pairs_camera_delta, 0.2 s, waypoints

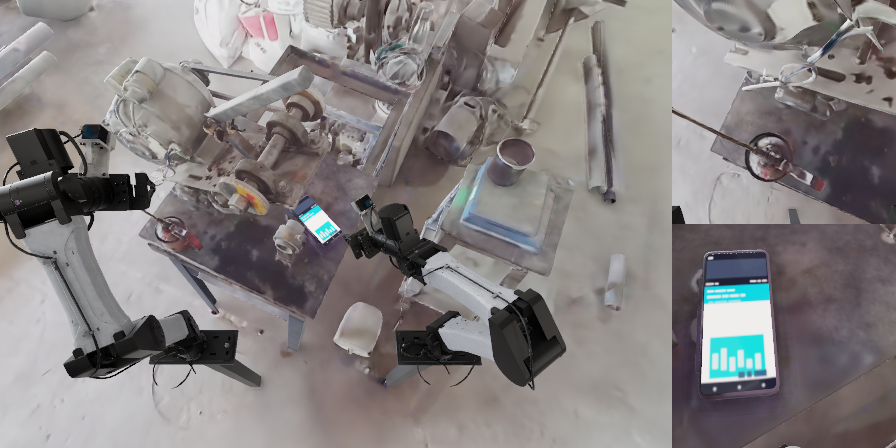R 65 12 967, -49 -24 84, 79 -52 32, 90. L -414 -71 730, 0 -18 98, 100 0 0, 95. Camera 978, 1 -48 -88

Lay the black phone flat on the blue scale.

R: position x=-25 y=+5 z=+5 rotation rx=+2.0 ry=-2.1 rz=-1.2 grip=+3 | L: position x=+1 y=+1 z=+0 rotation rx=-0.6 ry=+0.4 rz=+0.1
